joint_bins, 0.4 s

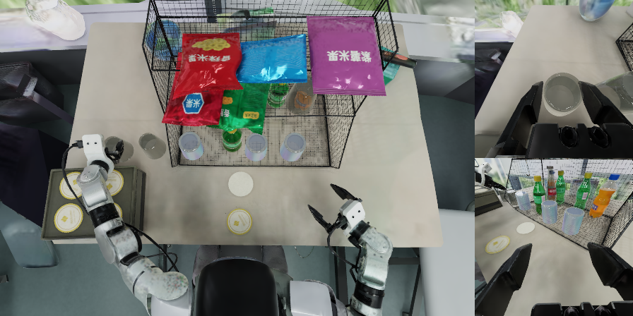R joints 22 -38 -40 -27 35 26 60, 215 -230 117, 73 59 -34, 62 -78 -1, 82. L joints -49 56 1 50 -26 34 -28, 403 377 79, 82 5 -58, 5 -100 -1, 52. Camera 136 -3 843, 26 0 -96, -3 -100 -1

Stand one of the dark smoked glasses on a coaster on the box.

128 128 128 128 128 128 128 255 130 133 129 117 126 140 128 145
